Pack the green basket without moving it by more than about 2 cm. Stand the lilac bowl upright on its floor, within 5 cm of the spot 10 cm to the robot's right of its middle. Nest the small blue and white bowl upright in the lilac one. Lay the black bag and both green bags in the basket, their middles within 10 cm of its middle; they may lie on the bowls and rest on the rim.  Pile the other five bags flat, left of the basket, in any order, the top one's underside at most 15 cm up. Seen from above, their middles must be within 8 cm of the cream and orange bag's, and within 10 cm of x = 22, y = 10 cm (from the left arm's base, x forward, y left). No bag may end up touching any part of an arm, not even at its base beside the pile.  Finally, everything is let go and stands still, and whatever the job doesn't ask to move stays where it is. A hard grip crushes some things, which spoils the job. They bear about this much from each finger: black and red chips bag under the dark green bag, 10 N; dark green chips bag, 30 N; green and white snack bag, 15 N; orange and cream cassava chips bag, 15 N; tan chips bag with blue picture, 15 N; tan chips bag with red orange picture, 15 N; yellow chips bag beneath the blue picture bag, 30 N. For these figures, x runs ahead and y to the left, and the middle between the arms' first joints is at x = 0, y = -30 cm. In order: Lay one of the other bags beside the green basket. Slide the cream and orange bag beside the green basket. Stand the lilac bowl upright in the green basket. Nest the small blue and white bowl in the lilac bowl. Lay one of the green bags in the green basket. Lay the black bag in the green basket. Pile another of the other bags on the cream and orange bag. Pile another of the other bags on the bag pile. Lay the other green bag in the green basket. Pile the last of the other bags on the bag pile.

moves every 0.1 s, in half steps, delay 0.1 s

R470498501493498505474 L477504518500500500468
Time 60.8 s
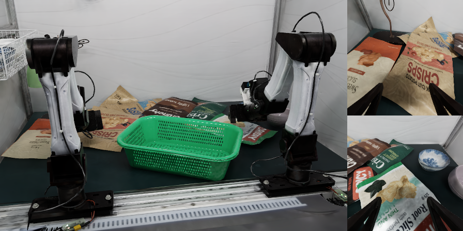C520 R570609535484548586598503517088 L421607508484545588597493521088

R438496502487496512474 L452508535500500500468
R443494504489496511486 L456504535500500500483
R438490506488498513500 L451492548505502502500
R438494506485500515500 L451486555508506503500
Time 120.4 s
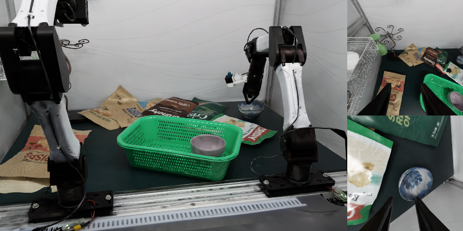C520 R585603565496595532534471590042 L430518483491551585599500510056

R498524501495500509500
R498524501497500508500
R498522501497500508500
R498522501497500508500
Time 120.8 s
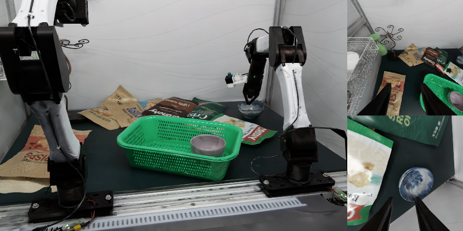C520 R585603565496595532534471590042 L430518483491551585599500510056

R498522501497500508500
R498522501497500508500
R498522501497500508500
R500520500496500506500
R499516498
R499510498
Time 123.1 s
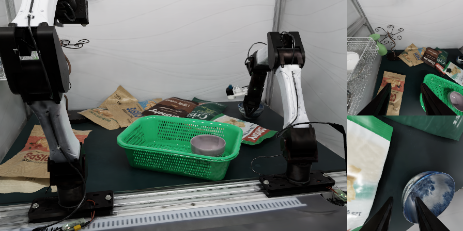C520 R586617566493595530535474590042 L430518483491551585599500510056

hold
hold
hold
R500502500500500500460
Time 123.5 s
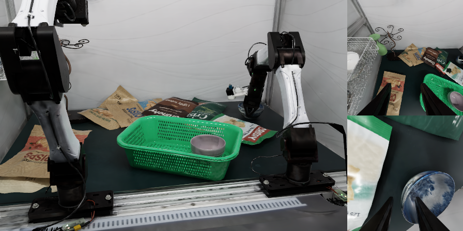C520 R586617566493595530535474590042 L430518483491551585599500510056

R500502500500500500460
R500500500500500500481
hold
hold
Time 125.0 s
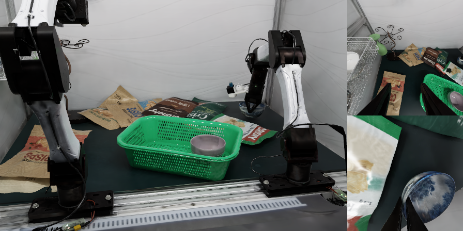C520 R586612561493597525535479591006 L430518483491551585599500510056

R459400422513506499496
R466430443510504498496
R469442446510506498496
R474440448512508497496
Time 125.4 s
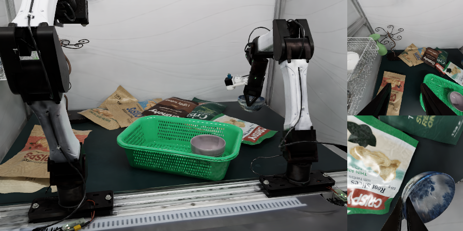C520 R581602548492597525536479591006 L430518483491551585599500510056

R471434434514508497496
R473430455516506498496
R473428455516506498496
R474436448514508498496
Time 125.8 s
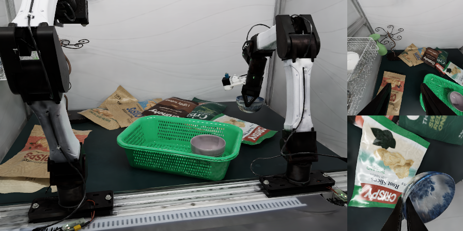C520 R576598538493597525537479591006 L430518483491551585599500510056

R471442430512510497496
R475444443512508497496
R475442445513510499496
R475444443513510499496
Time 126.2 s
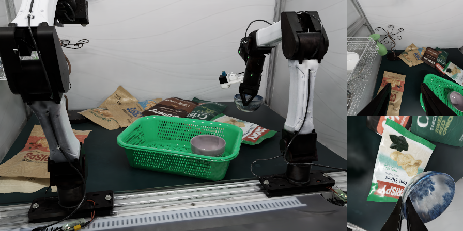C520 R571594528494596526538478590006 L430518483491551585599500510056

R470448428510512498496
R476450443510510498496
R473452446510514498496
R468456444510518498496
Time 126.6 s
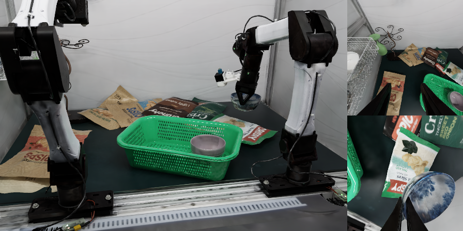C520 R566590518494596527539478589006 L430518483491551585599500510056

R461458432509518496496
R471460445510516498496
R473460451512522497496
R467464451512526497496
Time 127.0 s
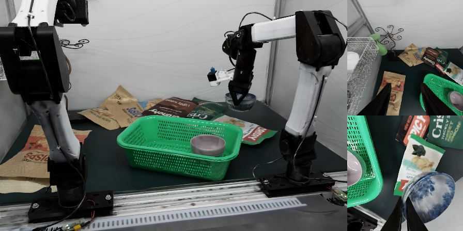C520 R559587508495596527542478588006 L430518483491551585599500510056

R456466440512528497496
R468466453511526500496
R472468458513528499496
R469468457513530499496
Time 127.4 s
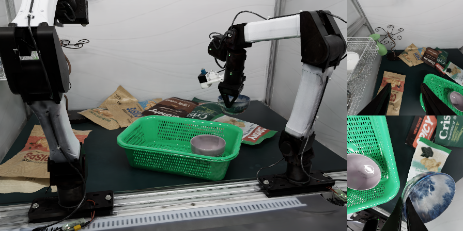C520 R550586499499597526547478585006 L430518483491551585599500510056

R455468449515528500496
R463466463516524502496
R465472469516524502496
R463478468515524500496
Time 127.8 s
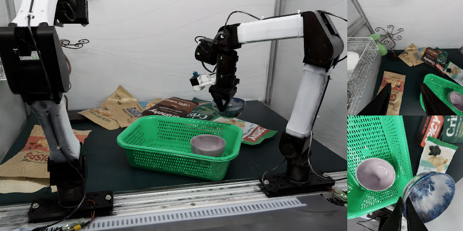C520 R543586489502597526553477582006 L430518483491551585599500510056

R452486457515522500496
R461484468513518501496
R464486470514518503496
R459490469517518504496
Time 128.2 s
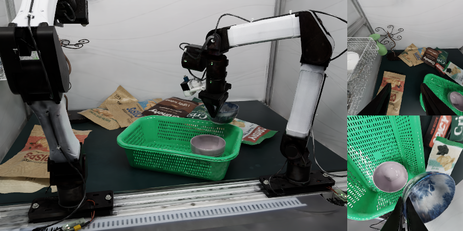C520 R535588481504596526556476579006 L430518483491551585599500510056

R451496460516516502496
R459492469514512503496
R465504478515514505496
R466514481516514507496
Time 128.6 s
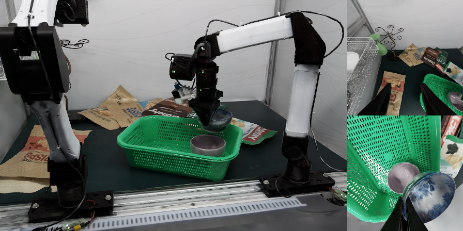C520 R528592473506596526558475577006 L430518483491551585599500510056

R471518486518512506496
R479532491515508505496
R488532503514508503496
R491530510514506503496
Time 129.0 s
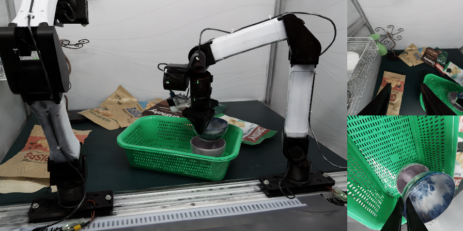C520 R524598468507596527561475575006 L430518483491551585599500510056

R489520511515504505496
R490514513515502505496
R492508512515502505496
R495506513515502505496
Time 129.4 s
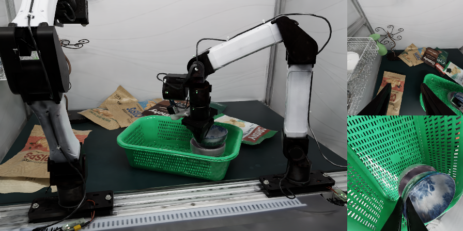C520 R524604468507596527562475574006 L430518483491551585599500510056

R496504512514502503496
R496504512514500503496
R496502512513500501496
R498504512513500501496
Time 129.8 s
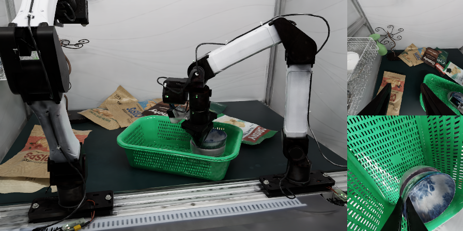C520 R523607468506596527563476574005 L430518483491551585599500510056

R498498512513500501496
R500492511513500501496
R502488510513500499496
R503488512513500499496
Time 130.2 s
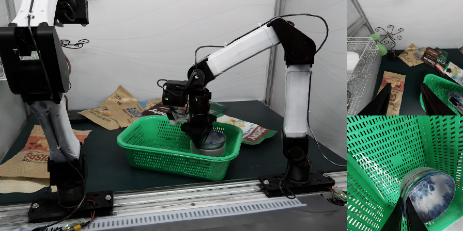C520 R523609468505596527563476574005 L430518483491551585599500510056

R503488512513500499496
R503488512513500499496
R502488510513500499496
R502488510513500499496
R502488510513500499496
R501488508511502500496
R501490508511502500496
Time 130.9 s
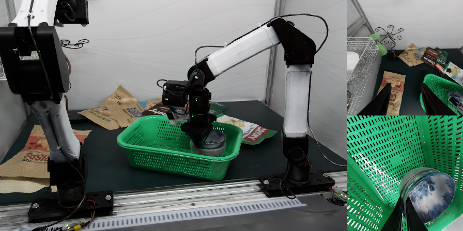C520 R523608469506596529563474573005 L430518483491551585599500510056

R501490508509502501496
R501490508509500501496
R501490508508500499496
R503490507508500499496
R501490508508500499496
R501490508508500499496
R501490508508500499496
R501490508508500499496
R503490507508500499496
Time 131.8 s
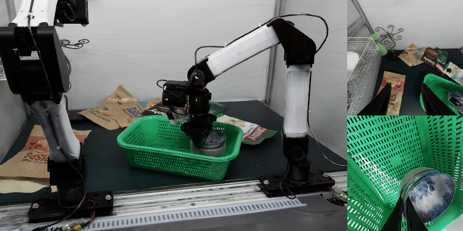C520 R523608469506595529563474573005 L430518483491551585599500510056

R502490506508500499496
R502490504506500500496
R502492504
R502492504
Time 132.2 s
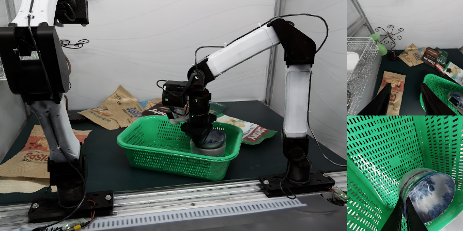C520 R523608469506595531563472573005 L430518483491551585599500510056

R502492504
R502492504503502501518
R502492504503502501518
R501492502503502501514
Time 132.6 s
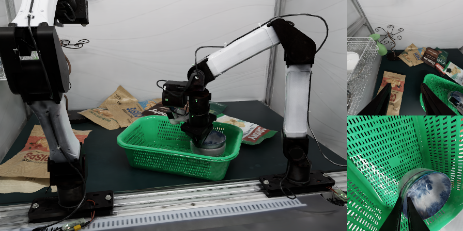C520 R523608470506594532562471573015 L430518483491551585599500510056

R500494500
R499494498
R499494498
R499494498
R499494498
R499494498
R499494498
R499494498
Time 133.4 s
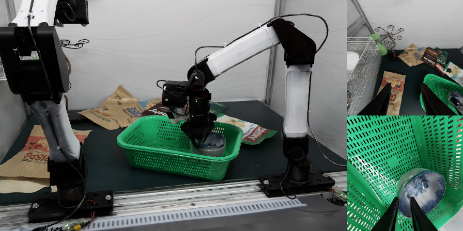C520 R523608470507594533563470572022 L430518483491551585599500510056

R499494498
R499496498
R499496498
R497496499
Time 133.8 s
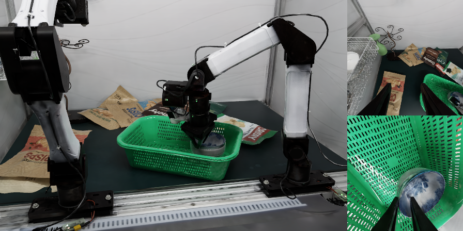C520 R524608470507594533563470572022 L430518483491551585599500510056

R497496499
R497496499
R497496499
R497496499
R497496499
R497496499
R497498499
hold
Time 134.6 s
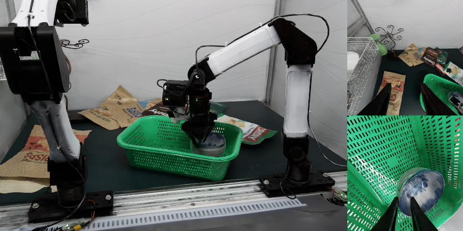C520 R524607470507594533563470572022 L430518483491551585599500510056

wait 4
R497470499
R497438499
R525414513499504507536
R557406528498508512536
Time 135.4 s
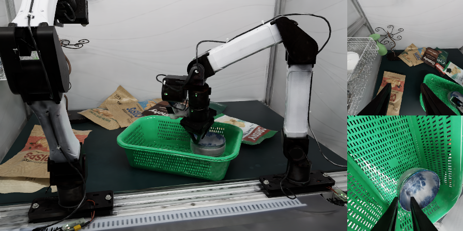C520 R522602470504594533564472572031 L430518483491551585599500510056

R588436535494512511519
R595466541493512509500
R591496536490510506500
R566512523490504502500
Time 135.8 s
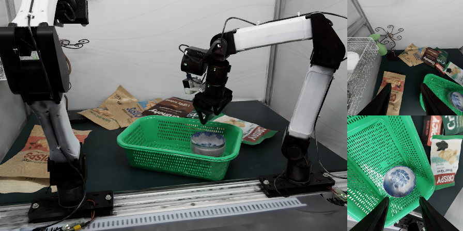C520 R534588477496594534574480565058 L430518483491551585599500510056

R557510524490504508500
R559508528493504514500
R569504536492508518500
R546502528493504516500
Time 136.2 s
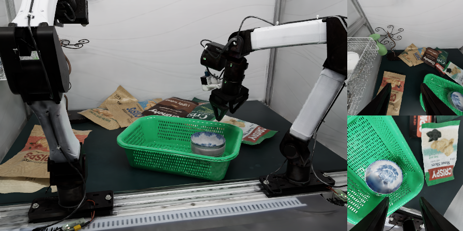C520 R547588481494595531580486559058 L430518483491551585599500510056

R540506529494504522500
R543512532493508529500
R535514527494508526500
R520512522496508532500
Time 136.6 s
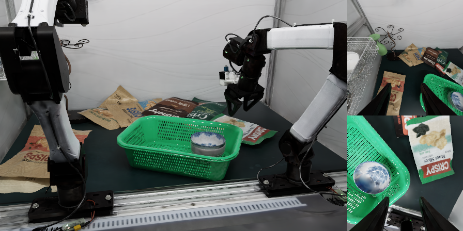C520 R558587487488595530587496549058 L430518483491551585599500510056

R506516519494508537500
R511522521492518542500
R507520521495522545500
R499520520496520549500
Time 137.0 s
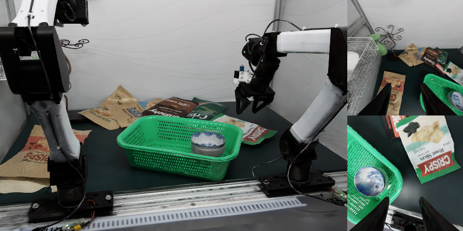C520 R564589489477593529592512537058 L430518483491551585599500510056

R498518520497522551500
R499516524497524551500
R497514525498524553500
R500512526500526552500
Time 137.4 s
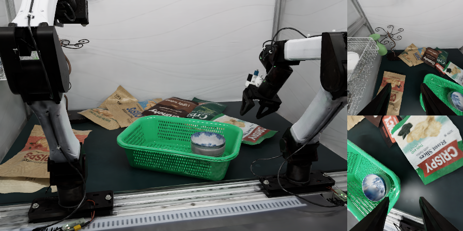C520 R567592490463587531592532521058 L430518483491551585599500510056

R500510526500526552500
R502508525500526552500
R503508527501526554500
R504508526501528554500
